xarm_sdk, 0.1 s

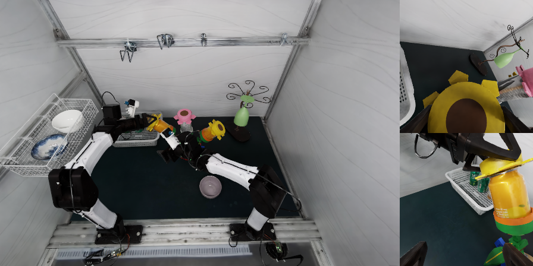R 325 94 250, 53 77 -36, 82 -57 0, 88. L 460 182 289, 61 -71 -37, -39 -66 64, 74. Camera -135 -60 882, 65 -1 -76, -2 -100 0
right.set_servo_cartesian([325.2, 94.0, 250.4, -179.4, -68.8, 54.6])
right.set_gripper_position(840)
left.set_servo_cartesian([460.2, 182.0, 288.7, 119.8, -42.4, 19.5])
left.set_gripper_position(714)

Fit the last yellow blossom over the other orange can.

right.set_gripper_position(850)
left.set_servo_cartesian([459.9, 178.0, 283.5, 119.9, -42.3, 19.5])
left.set_gripper_position(323)
